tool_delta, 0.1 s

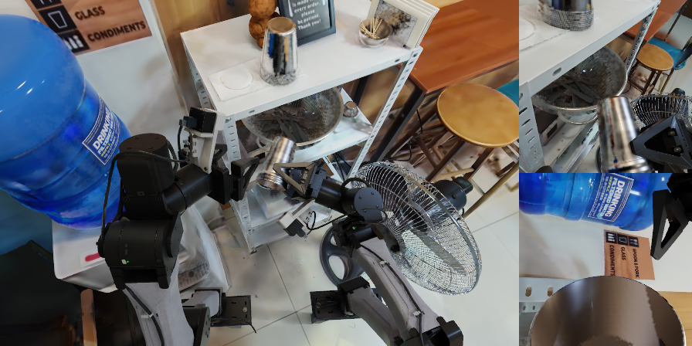R 22 544 315, -91 -30 29, 20 -92 -34, 63. L -51 442 290, 60 36 72, 80 -22 -56, 73. Camera 458, -2 87 50, 100 2 0

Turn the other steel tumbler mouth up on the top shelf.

R474526493499486530459 L529493498508514505501
